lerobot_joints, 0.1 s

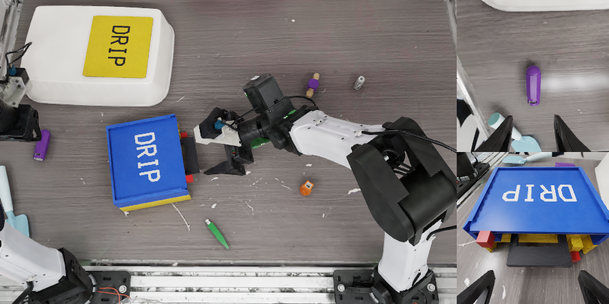R joints 35 114 62 -3 -52 -49, 272 50 63, -15 85 -50, 98 19 2, 90. L joints 23 102 78 -65 0 27, 300 428 86, 0 0 -100, -6 -100 0, 48. Camera -8 -7 851, 33 1 -94, 0 -100 -2
{"right_j1.pos": 35.4, "right_j2.pos": 114.4, "right_j3.pos": 62.4, "right_j4.pos": -3.0, "right_j5.pos": -52.0, "right_j6.pos": -48.9, "right_grip.pos": 96, "left_j1.pos": 22.8, "left_j2.pos": 102.4, "left_j3.pos": 77.9, "left_j4.pos": -65.0, "left_j5.pos": 0.2, "left_j6.pos": 26.8, "left_grip.pos": 52}

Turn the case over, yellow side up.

{"right_j1.pos": 36.9, "right_j2.pos": 116.6, "right_j3.pos": 63.2, "right_j4.pos": 2.6, "right_j5.pos": -50.5, "right_j6.pos": -44.8, "right_grip.pos": 97, "left_j1.pos": 22.8, "left_j2.pos": 102.4, "left_j3.pos": 77.9, "left_j4.pos": -65.0, "left_j5.pos": 0.2, "left_j6.pos": 26.8, "left_grip.pos": 52}
